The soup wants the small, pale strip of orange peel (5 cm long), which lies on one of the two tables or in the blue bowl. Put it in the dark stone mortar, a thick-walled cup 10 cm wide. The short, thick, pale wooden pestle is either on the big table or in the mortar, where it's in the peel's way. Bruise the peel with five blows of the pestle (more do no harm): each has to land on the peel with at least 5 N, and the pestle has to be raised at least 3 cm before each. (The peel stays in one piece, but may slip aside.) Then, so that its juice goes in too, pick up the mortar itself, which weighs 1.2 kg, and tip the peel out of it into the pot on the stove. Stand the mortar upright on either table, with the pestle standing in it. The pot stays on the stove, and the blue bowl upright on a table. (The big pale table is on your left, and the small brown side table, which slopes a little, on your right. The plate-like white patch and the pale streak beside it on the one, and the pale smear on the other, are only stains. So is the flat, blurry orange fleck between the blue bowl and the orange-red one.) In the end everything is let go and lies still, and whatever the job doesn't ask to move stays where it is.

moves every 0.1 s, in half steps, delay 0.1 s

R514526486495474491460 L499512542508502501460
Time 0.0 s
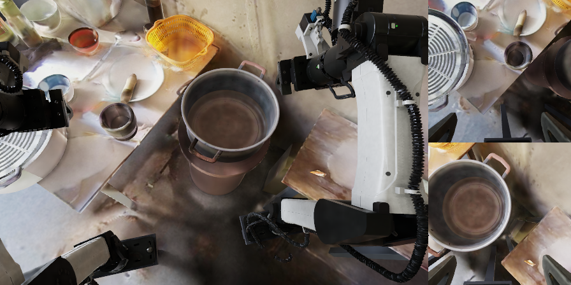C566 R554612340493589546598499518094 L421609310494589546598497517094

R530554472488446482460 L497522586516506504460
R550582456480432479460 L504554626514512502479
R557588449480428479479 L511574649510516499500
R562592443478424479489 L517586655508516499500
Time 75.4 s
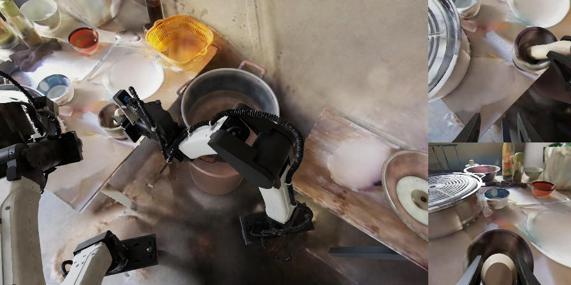C566 R438655340417524550552505585051 L418641308488584554597499522041

R496490501
R494484503505498505500
R495482505505500505500
R496484503505500505500
R520474486504498502528
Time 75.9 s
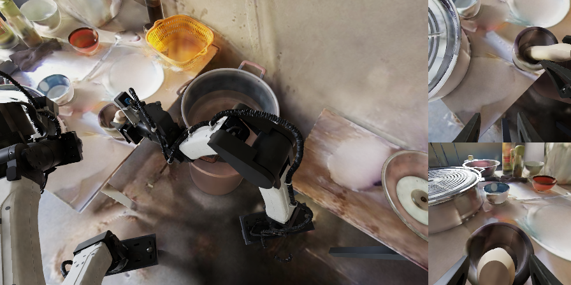C566 R439657339417527550553505585066 L418641308488584554597499522041

R546464472502498500528
R577442453502498500515
R590412445503498504500
R581408452505498509500
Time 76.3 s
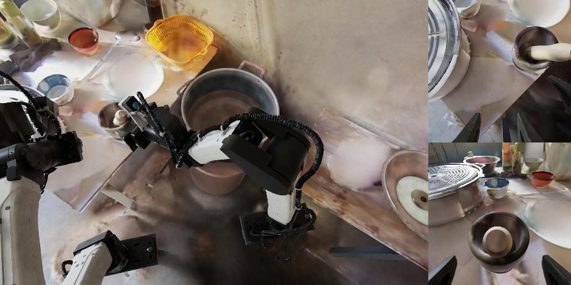C566 R447654334418528549553505585093 L418641308488584554597499522041

R567426462505498507500
R541468479
R522498489
R511510493497498494500
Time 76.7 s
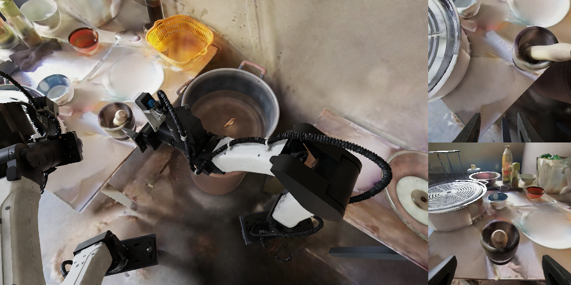C566 R456641329416521551553505585093 L418641308488584554597499522041

R509510495
R507506495
R507504495
R506500497
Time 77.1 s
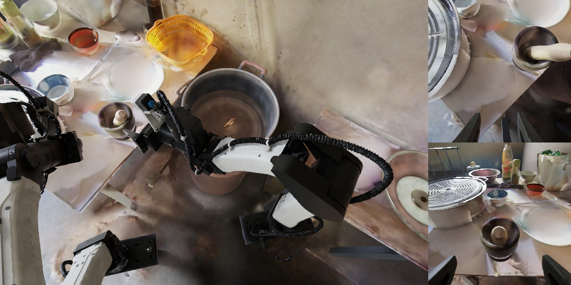C566 R456643329417524550552505585093 L418641308488584554597499522041

R504496497
R502492498
R500494498
hold
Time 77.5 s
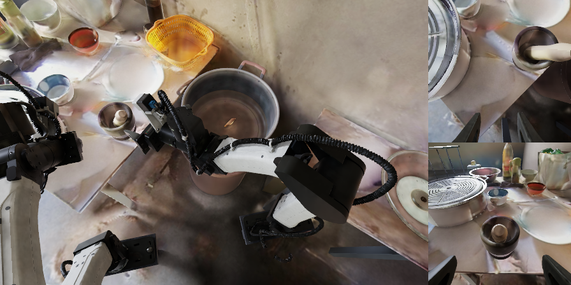C566 R457643328417524550552505585093 L418641308488584554597499522041

hold
hold
hold
hold
